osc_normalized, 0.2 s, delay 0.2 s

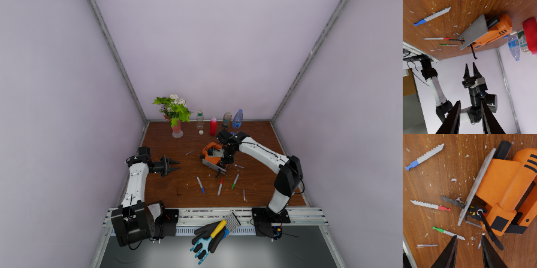R 274 -55 151, 5 16 -99, 99 -10 4, 32. L 214 208 210, 27 -85 -45, 95 18 24, 26. Camera -116 87 895, 63 -1 -78, -1 -100 1

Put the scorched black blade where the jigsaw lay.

[-0.083, 0.010, -0.053, 0.080, -0.086, -0.453, 0.30, 0.000, 0.000, 0.000, 0.000, 0.000, 0.000, 0.41]
